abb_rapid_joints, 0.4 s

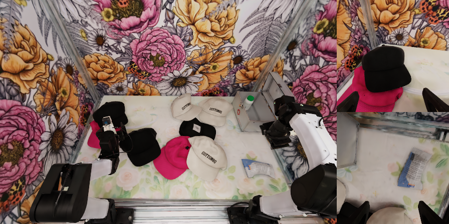R joints -16 87 81 -75 9 66, 274 -410 192, 10 -20 -97, -99 -14 -8, 70. L joints -1 84 21 50 -18 -3, 386 350 147, 93 29 -22, 30 -95 -2, 93. Camera -61 58 795, 64 -1 -76, -1 -100 0
T_ROB_R: MoveAbsJ [-15.9,86.7,80.7,-75.0,9.4,65.8], vmax, fine, tool0;
T_ROB_R: g_MoveTo 69.8;
T_ROB_L: MoveAbsJ [-0.5,84.5,21.1,49.8,-18.0,-3.1], vmax, fine, tool0;
T_ROB_L: g_MoveTo 93.2;

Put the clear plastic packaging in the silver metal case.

T_ROB_R: MoveAbsJ [-18.4,82.1,67.1,-70.7,9.1,76.1], vmax, fine, tool0;
T_ROB_R: g_MoveTo 70.4;
